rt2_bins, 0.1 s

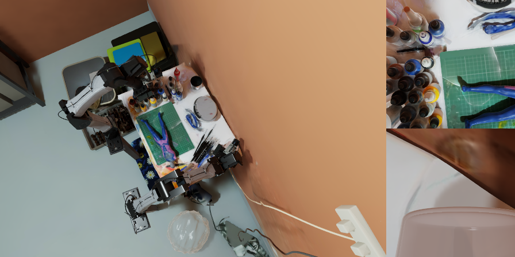R 549 -104 20, 51 40 -76, 59 -81 -3, 86. L 275 254 309, 44 1 -90, -1 -100 -1, 92. Camera 272 -289 1450, 10 25 -96, 93 -36 0

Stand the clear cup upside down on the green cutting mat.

0 129 128 128 128 128 128 19 128 128 128 128 128 128 0
